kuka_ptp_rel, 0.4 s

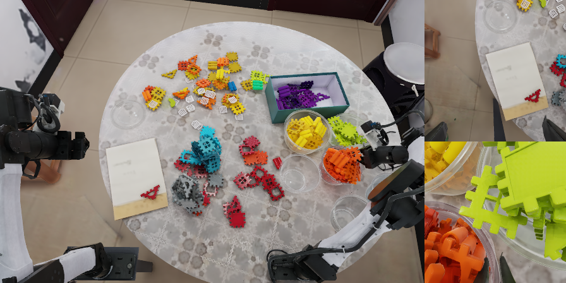R joints -44 126 101 -68 -34 -70, 360 -525 79, 35 44 -83, 48 -84 -25, 9. L joints 11 77 98 -85 7 10, 272 346 314, 45 -2 -89, -1 -100 2, 92. Camera -17 -10 927, 44 -2 -90, 1 -100 2

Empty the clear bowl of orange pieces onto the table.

R: PTP_REL {A1 0.59, A2 0.39, A3 14.70, A4 -16.04, A5 0.41, A6 -1.54}
R: GRIP(0.0)
